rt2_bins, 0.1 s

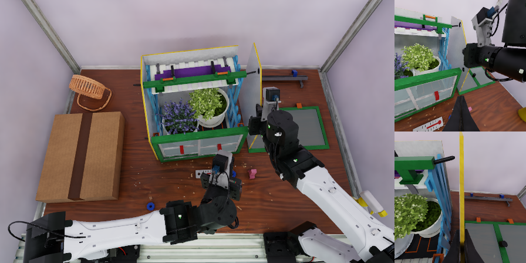R 386 -186 241, 93 8 -37, 8 -100 0, 5. L 205 -82 263, 88 -43 -21, -39 -89 22, 0. Camera 9 11 875, 42 0 -91, -2 -100 -1

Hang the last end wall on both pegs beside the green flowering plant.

0 128 128 128 128 128 128 250 128 128 128 128 128 128 255
